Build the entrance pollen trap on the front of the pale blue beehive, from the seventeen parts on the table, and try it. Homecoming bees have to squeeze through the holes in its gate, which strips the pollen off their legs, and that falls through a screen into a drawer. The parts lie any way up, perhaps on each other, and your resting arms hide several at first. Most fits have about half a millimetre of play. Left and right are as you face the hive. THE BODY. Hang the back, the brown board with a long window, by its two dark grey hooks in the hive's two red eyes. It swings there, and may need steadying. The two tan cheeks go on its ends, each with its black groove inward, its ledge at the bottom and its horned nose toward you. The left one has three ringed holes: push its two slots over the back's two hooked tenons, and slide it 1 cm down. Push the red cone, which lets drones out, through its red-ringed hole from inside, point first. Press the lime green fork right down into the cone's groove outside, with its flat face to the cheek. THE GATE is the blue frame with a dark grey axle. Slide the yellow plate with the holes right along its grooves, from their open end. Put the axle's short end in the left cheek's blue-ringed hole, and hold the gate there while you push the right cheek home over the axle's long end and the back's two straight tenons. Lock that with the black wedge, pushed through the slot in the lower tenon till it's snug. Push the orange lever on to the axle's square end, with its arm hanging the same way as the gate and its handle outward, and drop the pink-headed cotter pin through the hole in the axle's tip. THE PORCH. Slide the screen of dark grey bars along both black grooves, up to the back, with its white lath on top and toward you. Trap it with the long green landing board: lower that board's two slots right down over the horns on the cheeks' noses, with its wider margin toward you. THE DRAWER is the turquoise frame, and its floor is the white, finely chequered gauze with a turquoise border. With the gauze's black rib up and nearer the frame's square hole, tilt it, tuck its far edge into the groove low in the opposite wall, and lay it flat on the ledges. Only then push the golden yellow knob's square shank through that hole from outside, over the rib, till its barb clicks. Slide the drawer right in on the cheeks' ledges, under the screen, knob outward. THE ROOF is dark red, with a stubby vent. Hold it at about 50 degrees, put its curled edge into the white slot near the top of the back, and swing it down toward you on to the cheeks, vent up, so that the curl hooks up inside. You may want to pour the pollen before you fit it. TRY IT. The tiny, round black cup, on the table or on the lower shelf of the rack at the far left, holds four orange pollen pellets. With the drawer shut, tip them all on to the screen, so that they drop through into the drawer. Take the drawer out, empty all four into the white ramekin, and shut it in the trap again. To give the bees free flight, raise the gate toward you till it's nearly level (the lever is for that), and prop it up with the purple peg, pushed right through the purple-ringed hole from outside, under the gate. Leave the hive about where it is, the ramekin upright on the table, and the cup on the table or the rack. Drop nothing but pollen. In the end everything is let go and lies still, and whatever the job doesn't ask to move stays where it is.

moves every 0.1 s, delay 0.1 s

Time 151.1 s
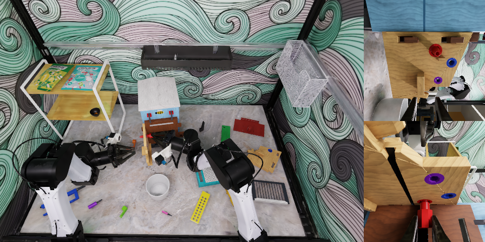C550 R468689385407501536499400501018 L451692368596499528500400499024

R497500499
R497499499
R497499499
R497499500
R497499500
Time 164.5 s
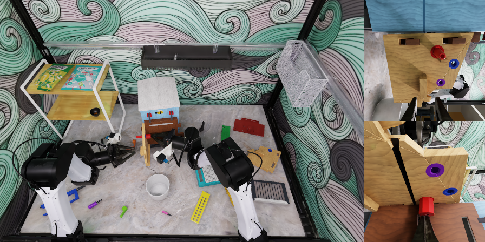C550 R468690385404501529501400507000 L451692368596499528500400499024

R519501505
R520501508499503500500
R522499512500505500500
R525496518501508501500
R527496522501511501500
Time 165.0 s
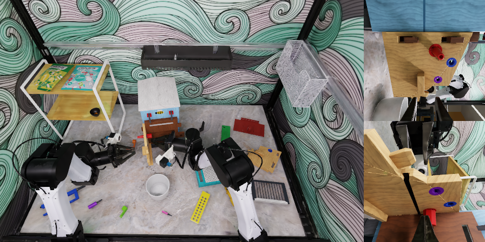C550 R467692380402502519500400508000 L451692368596499528500400499024

R527495525501512501500
R525493526501513501500
R525492527502513501500
R525492528502514501500
R525492528502514501500
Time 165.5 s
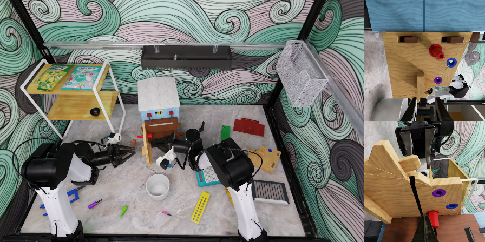C550 R468692379402502518499400509000 L451692368596499528500400499024

R522491525502513502500
R514490519502510502500
R506489511502507502500
R502490505502504501500
R500491502
